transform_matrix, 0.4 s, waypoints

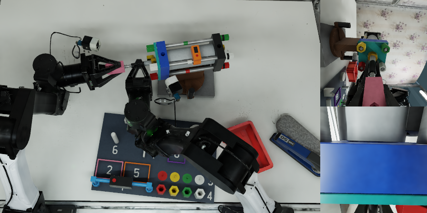R 405 31 152, 100 2 0, 0 -3 -100, 14. L 396 94 152, 18 -98 4, 8 5 100, 23. Camera -23 -23 990, 34 0 -94, 1 -100 1
right matrix: 0.021 0.002 1.000 0.405 -0.999 -0.033 0.021 0.031 0.033 -0.999 0.001 0.152; gripper: 0.014
left matrix: 0.981 0.081 0.178 0.396 0.174 0.051 -0.983 0.094 -0.089 0.995 0.036 0.152; gripper: 0.023

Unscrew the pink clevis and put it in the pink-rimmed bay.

right gripper: 0.000
left matrix: 0.980 0.069 0.185 0.395 0.181 0.050 -0.982 0.095 -0.077 0.996 0.037 0.150; gripper: 0.000
